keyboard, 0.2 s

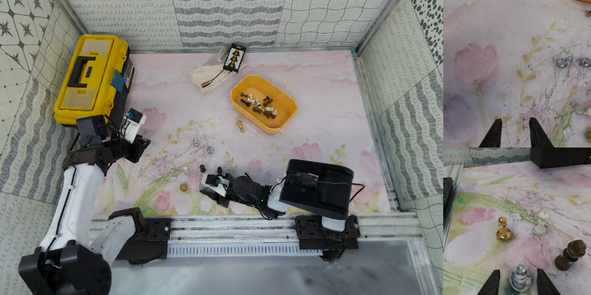R -68 804 171, -88 38 27, 29 1 96, 36. L -265 707 299, 32 77 55, 87 -1 -49, 27. Camera 838, -1 93 36, 100 2 0

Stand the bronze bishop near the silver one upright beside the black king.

-
